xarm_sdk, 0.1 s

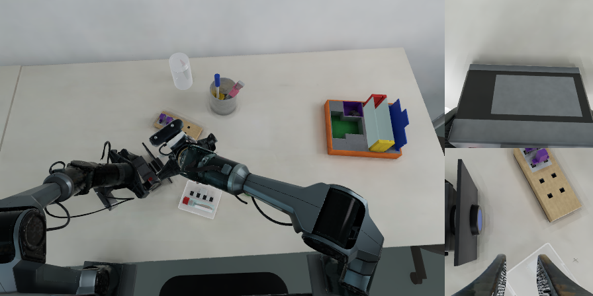R 300 88 144, 45 24 -86, 56 -83 6, 26. L 287 212 47, 30 -44 -85, 82 58 -1, 92. Camera 10 -5 860, 39 -1 -92, -5 -100 -1
right.set_servo_cartesian([299.5, 87.8, 144.1, 175.7, -30.3, 36.1])
right.set_gripper_position(225)
left.set_servo_cartesian([287.5, 211.8, 47.3, -179.6, 32.1, 125.5])
left.set_gripper_position(786)

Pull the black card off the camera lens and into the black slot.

right.set_servo_cartesian([283.1, 112.8, 143.4, 177.5, -30.0, 35.8])
right.set_gripper_position(223)
left.set_servo_cartesian([285.4, 213.0, 43.2, -179.5, 31.2, 125.6])
left.set_gripper_position(442)
